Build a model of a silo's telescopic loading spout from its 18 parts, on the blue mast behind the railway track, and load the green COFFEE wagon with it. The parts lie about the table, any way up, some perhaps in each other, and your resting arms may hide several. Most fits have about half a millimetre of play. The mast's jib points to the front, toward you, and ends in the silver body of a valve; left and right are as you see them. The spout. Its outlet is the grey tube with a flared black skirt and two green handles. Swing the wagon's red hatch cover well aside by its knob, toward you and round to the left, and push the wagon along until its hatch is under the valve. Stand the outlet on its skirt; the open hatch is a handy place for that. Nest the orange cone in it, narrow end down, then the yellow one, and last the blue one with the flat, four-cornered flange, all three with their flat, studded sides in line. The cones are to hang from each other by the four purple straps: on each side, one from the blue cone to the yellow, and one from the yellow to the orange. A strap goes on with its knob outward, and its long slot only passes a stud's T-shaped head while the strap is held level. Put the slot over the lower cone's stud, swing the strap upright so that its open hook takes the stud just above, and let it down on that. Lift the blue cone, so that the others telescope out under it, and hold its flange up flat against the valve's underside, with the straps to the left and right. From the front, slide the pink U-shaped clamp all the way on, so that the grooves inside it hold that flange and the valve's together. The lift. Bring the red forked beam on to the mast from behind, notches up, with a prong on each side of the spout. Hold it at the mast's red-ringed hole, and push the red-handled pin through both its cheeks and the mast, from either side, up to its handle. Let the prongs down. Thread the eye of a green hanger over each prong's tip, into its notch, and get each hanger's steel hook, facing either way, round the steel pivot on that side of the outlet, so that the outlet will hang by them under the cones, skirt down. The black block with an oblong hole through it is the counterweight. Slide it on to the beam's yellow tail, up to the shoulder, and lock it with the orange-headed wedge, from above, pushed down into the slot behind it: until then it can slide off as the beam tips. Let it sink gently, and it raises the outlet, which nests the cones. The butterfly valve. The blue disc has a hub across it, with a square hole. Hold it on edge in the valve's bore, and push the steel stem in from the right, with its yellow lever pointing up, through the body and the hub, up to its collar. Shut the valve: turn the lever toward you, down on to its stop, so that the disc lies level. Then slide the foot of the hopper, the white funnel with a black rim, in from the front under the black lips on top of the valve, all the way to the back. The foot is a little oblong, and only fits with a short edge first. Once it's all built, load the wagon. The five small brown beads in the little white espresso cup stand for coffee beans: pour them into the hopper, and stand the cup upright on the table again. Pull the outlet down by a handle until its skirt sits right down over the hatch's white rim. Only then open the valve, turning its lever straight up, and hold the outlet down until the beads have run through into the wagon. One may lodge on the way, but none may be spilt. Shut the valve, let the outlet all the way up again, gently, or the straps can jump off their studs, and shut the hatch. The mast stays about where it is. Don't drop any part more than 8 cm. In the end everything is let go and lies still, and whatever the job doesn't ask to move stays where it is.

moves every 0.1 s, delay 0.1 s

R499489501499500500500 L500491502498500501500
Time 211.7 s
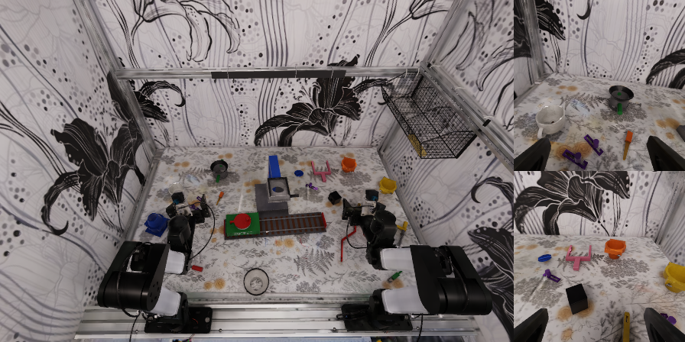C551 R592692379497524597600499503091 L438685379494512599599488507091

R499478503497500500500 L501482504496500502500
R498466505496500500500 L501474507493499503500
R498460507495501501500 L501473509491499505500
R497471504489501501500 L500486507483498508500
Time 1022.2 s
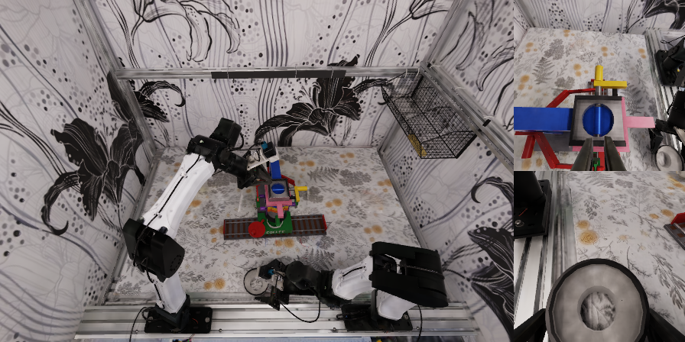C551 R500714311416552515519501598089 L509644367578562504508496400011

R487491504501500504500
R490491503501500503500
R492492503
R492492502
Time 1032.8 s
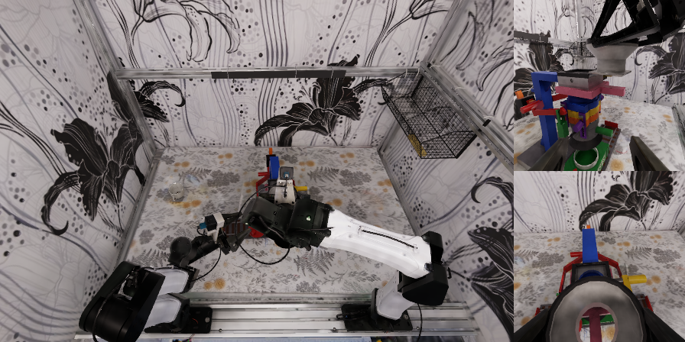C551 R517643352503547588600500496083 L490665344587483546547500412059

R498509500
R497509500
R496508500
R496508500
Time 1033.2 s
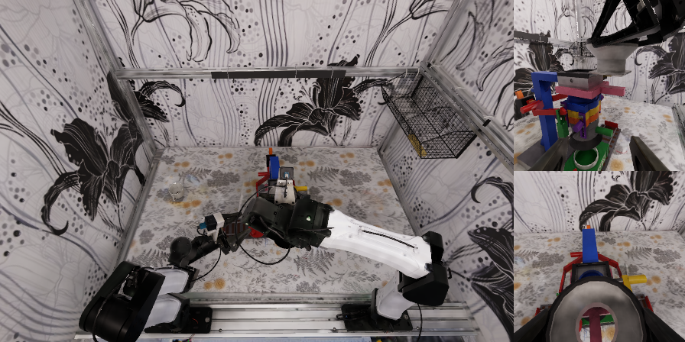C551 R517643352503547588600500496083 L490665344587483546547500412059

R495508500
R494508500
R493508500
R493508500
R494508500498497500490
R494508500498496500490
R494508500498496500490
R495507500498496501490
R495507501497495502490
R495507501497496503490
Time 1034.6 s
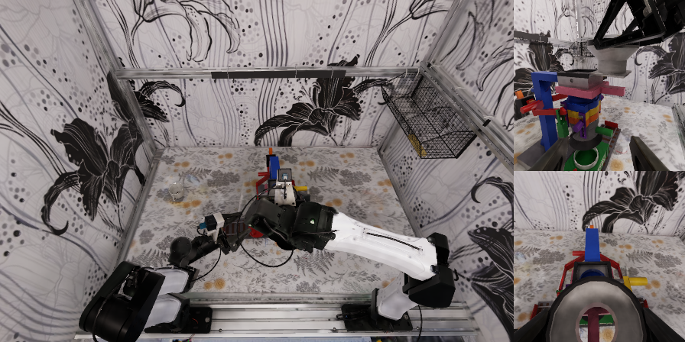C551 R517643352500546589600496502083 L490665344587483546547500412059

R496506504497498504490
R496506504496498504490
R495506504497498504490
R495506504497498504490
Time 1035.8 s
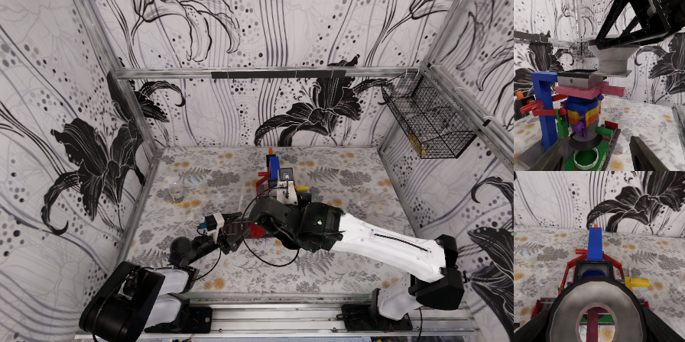C551 R518643352496547588600496507083 L490665344587483546547500412059

R495506507498500504490
R495506507498500504490
R495506507498500505490
R496506507498500505490
R496506507498500505490
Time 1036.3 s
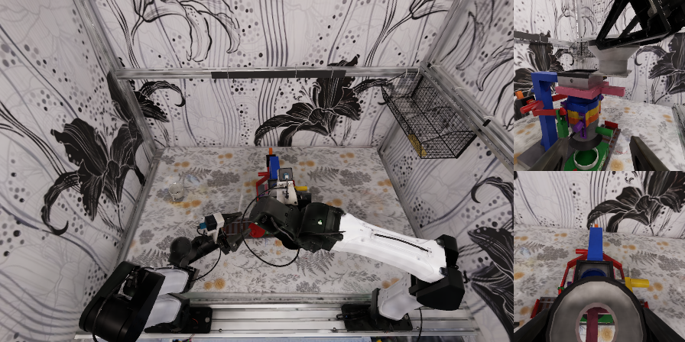C551 R518643352495547588600496507083 L490665344587483546547500412059

R496507506498500504490
R496507501497499502490
R496507498497498500490
R497507497497498500490
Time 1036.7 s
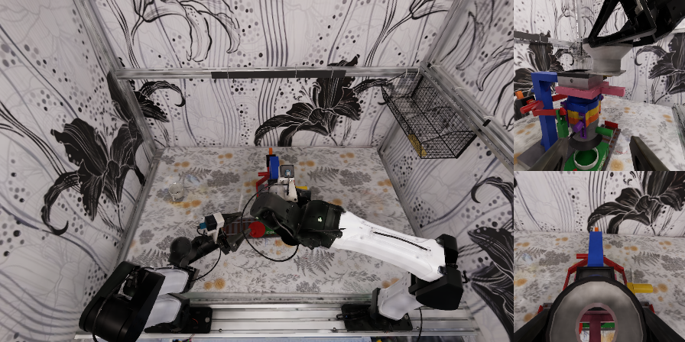C551 R517643354495546589600500506083 L490665344587483546547500412059

R498507498497498500490
R498507498497499499490
R499507497497499499490
R499507497497499499490
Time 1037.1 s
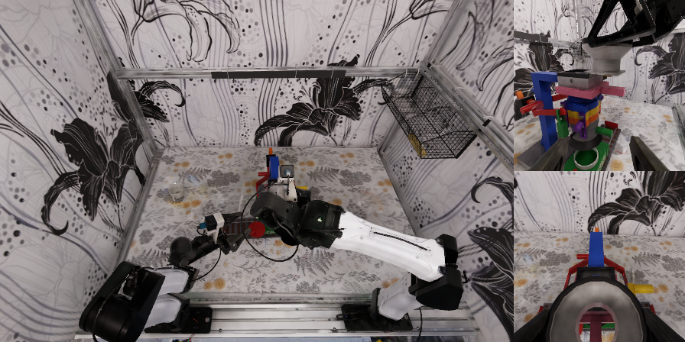C551 R517643354495546589600501506083 L490665344587483546547500412059

R499506497497499499490
R499506497497499499490
R499506498
R498505498
R498506498
R498506498
R498506498
R499503497
R499501497497501499490
R500500496497502499490
R500499496497503499490
R502499495498504499490
R502499495498505499490
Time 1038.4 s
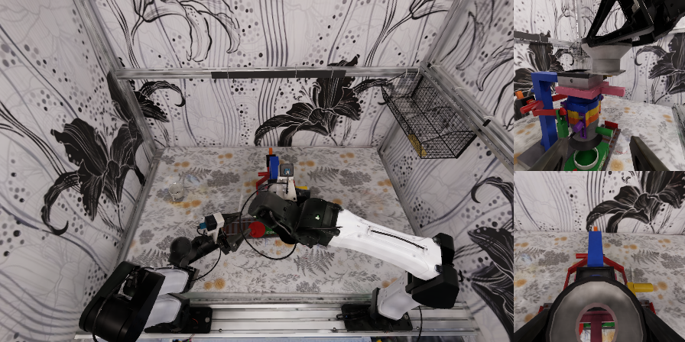C551 R517643354497547588600501503083 L490665344587483546547500412059

R502500494499506498490
R502500492500506498490
R503501491500506497490
R503501491500506498490
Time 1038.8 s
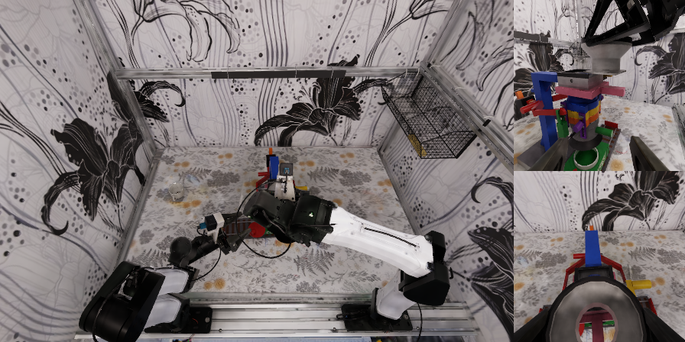C551 R517643354501548588600502498083 L490665344587483546547500412059

R503501492500506497490
R503502492499505497490
R503502493499503497490
R503503493499501497490
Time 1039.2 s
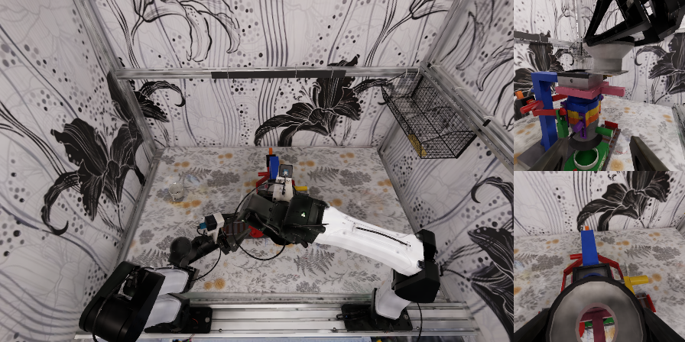C551 R517643353506548588600503492083 L490665344587483546547500412059

R503503494499500497490
R502503494499500496490
R502503494499499496490
R502503494499499496490
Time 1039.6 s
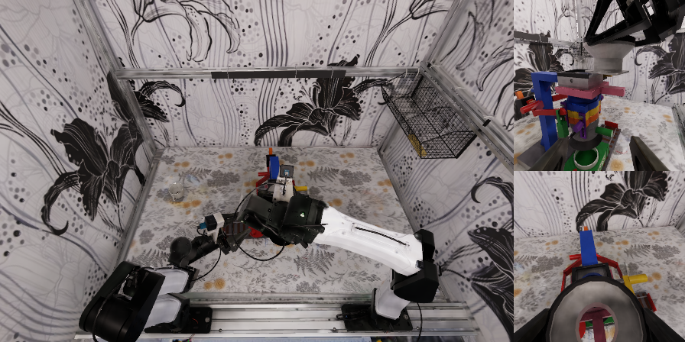C551 R517643353507547588599504491083 L490665344587483546547500412059

R502502496499499496490
R502497500502501498490
R502496501
R502497501
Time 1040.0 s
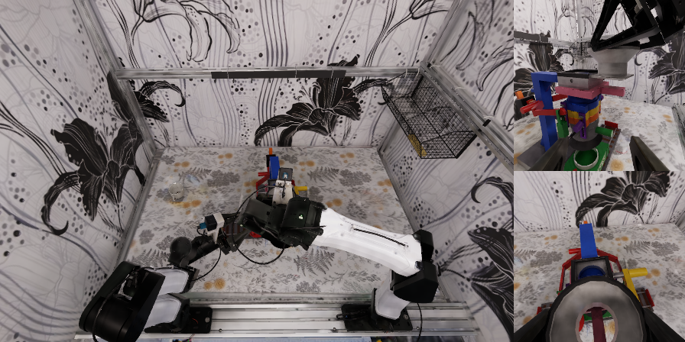C551 R517644351507550586600502491083 L490665344587483546547500412059

R502496501
R502496501
R502497501
R501497501
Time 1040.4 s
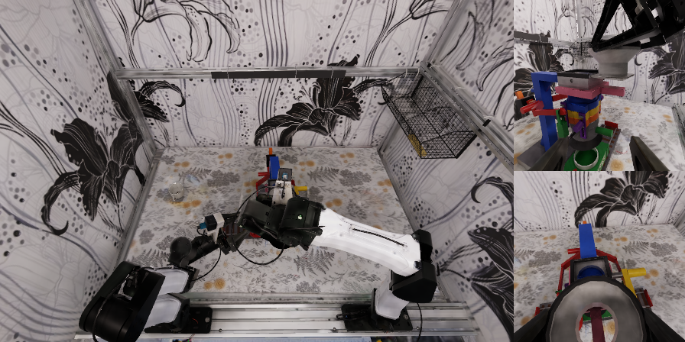C551 R517644351507550587600501491083 L490665344587483546547500412059

R501497501
R501497501
R501497501
R500497502
R500497502
R500497503
R500497503
R500497504
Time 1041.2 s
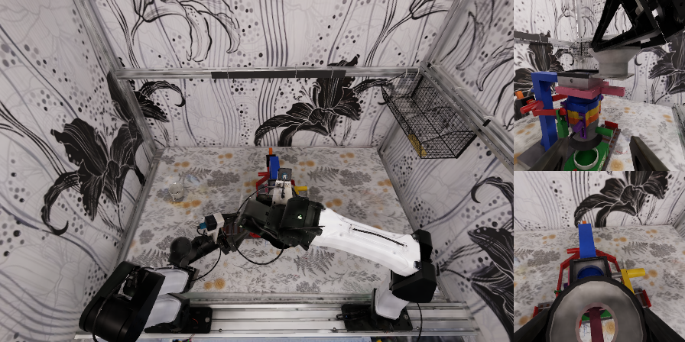C551 R517644351508550586600499492083 L490665344587483546547500412059

R499498504
R499498503
R499499503
R499500503
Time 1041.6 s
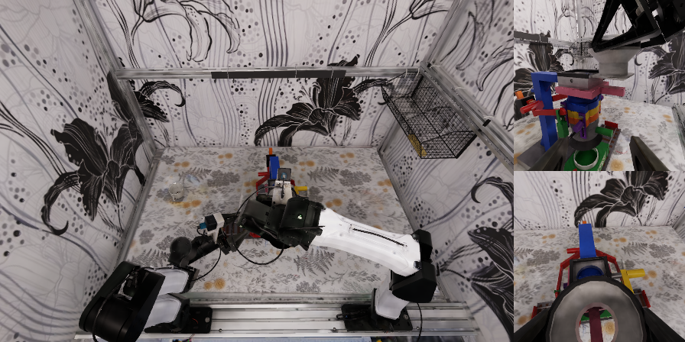C551 R517644351508550587600499492083 L490665344587483546547500412059

R499500503
R499501503
R499502503
R499503503
R499503503
R499503503
R499503502
R498503502
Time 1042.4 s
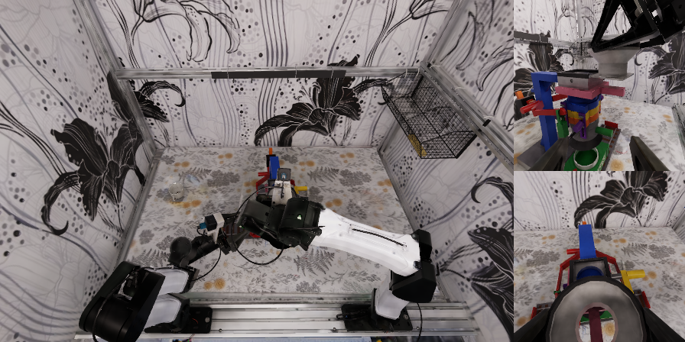C551 R517644351508549587600498492083 L490665344587483546547500412059

R498503501
R497503501
R497503500
R497502500
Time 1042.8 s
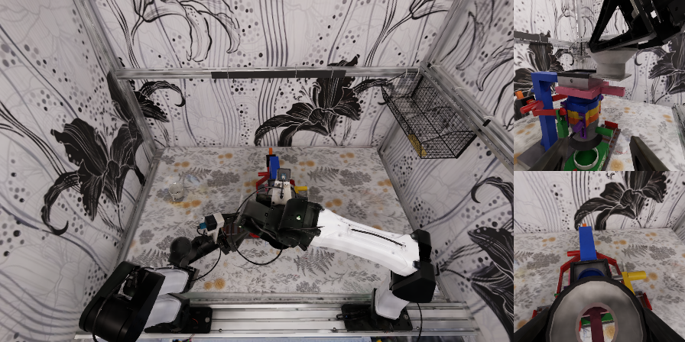C551 R517644352508547588600499491083 L490665344587483546547500412059

R496502499
R496502499
R495502499
R495502499
R495502499
R495502499
R495502499
R495502499
R496502499
R497501499
